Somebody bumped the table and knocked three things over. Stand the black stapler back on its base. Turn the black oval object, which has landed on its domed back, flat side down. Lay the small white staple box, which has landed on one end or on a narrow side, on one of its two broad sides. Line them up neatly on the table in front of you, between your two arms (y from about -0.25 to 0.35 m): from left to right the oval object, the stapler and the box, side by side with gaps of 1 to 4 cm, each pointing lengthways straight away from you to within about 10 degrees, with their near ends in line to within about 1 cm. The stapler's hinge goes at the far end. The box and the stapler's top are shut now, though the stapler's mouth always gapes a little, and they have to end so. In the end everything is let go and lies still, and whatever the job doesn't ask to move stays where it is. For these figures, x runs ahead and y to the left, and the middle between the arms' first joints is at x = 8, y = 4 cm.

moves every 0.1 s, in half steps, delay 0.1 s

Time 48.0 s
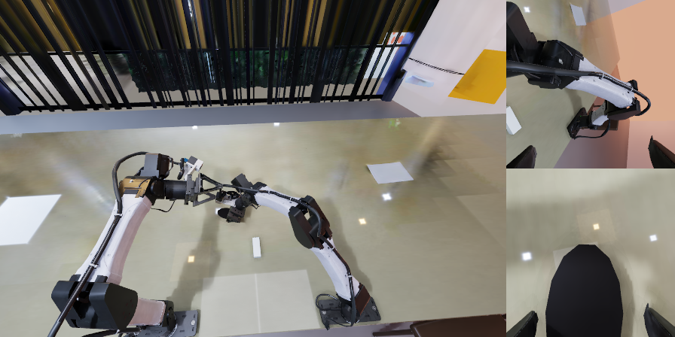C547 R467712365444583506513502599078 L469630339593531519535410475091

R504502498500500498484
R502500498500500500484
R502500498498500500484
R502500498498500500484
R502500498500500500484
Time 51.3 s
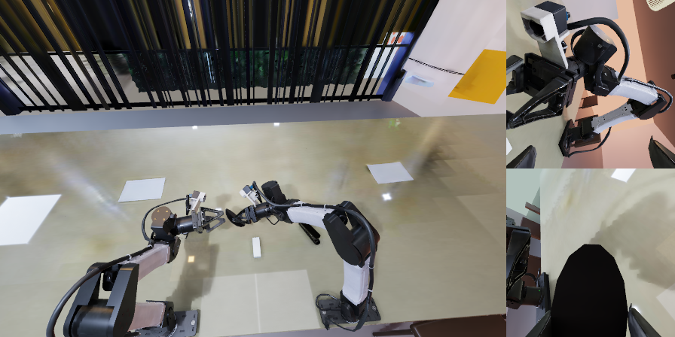C547 R478685343408537492526578557058 L470663332597497524503404474091

R525438468464516527490 L498530502468498493500
R529440462457518528490 L498500504484498497500
R531440463453518528490 L498496504492498497500
R529446466454518526490 L497496506
R525454470458516523490 L497496506
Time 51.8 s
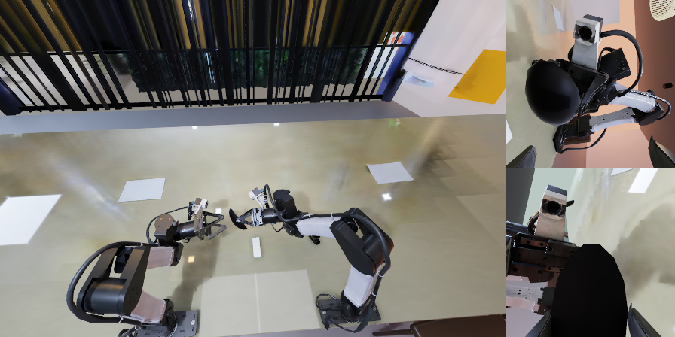C547 R482676337401517497515591538058 L470667332597498525501401486091

R520460476462514517490 L498496504
R515468489475512512490 L498496504
R511468493483512511490 L500496504
R511466491489512513490 L500496504
R511464489489510513490 L500496502
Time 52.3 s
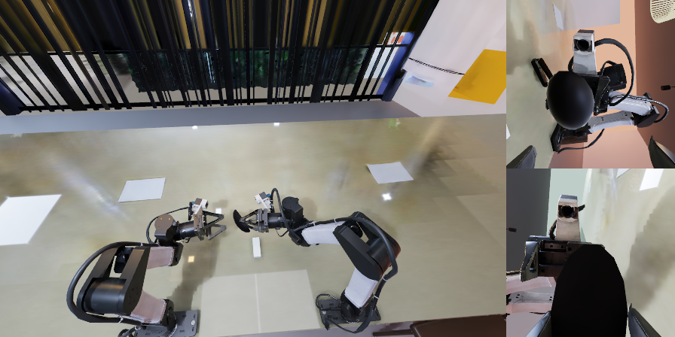C547 R485673334400509501509598519058 L470667332597498525501401488091

R511464489489510513490 L500498502
R509464489489512513490
R509466489493510511490
R506470495497508510490
R506472499501506508490
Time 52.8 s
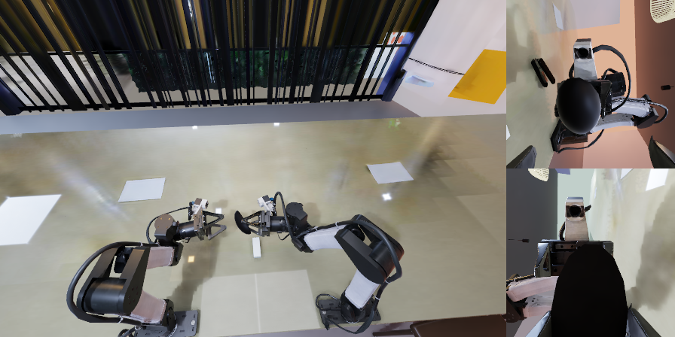C547 R486671332400505504505599510058 L470667332597498525501401488091

R504476500503506506490
R504476498506506504490
R504476498508504505490
R504476498508504505490
R502480498508502505490
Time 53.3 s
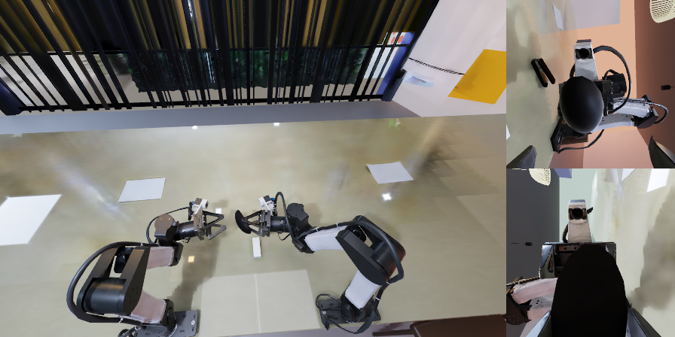C547 R487669332400504506504600509058 L470667332597498525501401488091

R502488498506502503490
R500496500
hold
hold
hold
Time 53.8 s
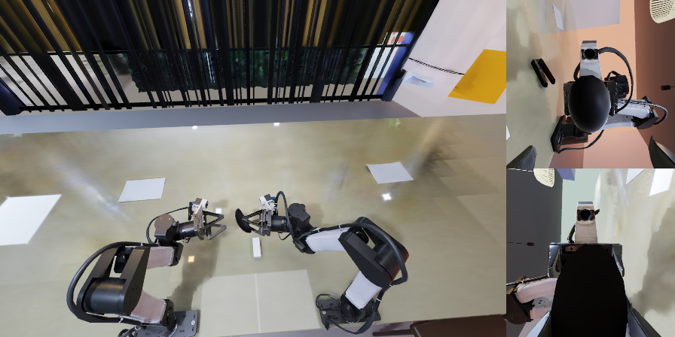C547 R487668332400502507503599511058 L470667332597498525501401488091

hold
L513500507
L527500514500502496500
L544502520
L557506519494502496500
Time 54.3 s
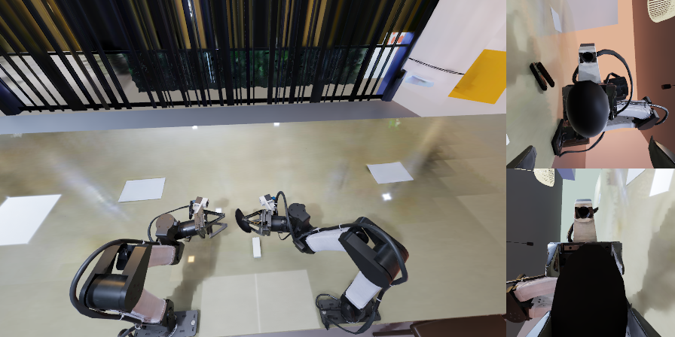C547 R487668332400502507503599512058 L473667334597496524500401485091

L559502515494500497500
L551500516
L539500513
L531502513
L529502511
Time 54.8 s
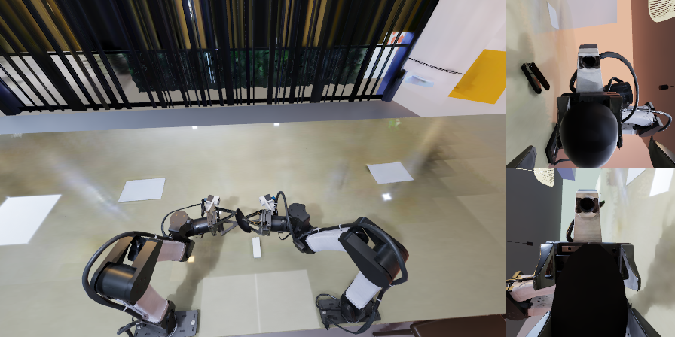C547 R487668332400502507503599512058 L482667336597495524498401488091

L527502508
L526502506
L524504504
L520504504
L512506501500500500500
